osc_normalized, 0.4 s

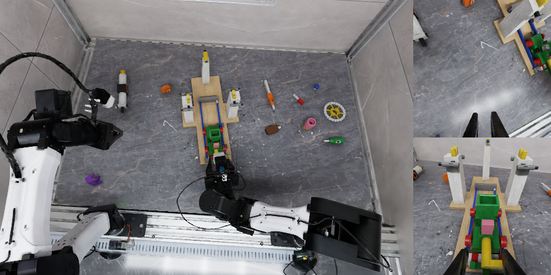R 218 -14 91, 93 19 -30, 21 -98 3, 41. L 250 285 199, 38 -36 -85, -27 -93 27, 14. Camera 23 20 829, 34 1 -94, 6 -100 1

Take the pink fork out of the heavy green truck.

[0.000, 0.004, 0.000, -0.002, 0.004, 0.007, 0.14, 0.000, 0.000, 0.000, 0.000, 0.000, 0.000, 0.70]
